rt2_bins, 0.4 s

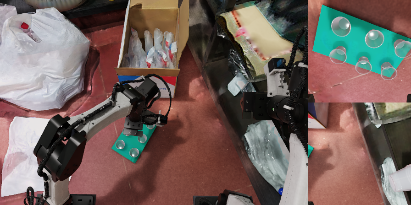R 272 -324 466, 50 -1 -87, 1 -100 1, 94. L 304 33 190, 2 -2 -100, -99 14 -3, 92. Camera 17 -36 1055, 39 1 -92, 1 -100 0

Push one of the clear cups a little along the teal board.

0 128 128 128 128 128 128 0 127 126 132 128 129 125 1
